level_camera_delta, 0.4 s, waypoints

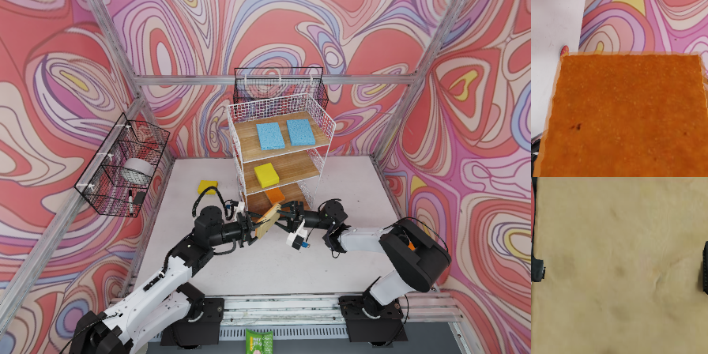R 28 647 370, -99 -9 8, 10 -98 18, 56. L -5 636 329, 92 21 33, 15 -97 19, 56. Camera 884, 0 77 64, 100 0 0

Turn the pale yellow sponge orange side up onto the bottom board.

R501494501502501502459 L501494503502499499460
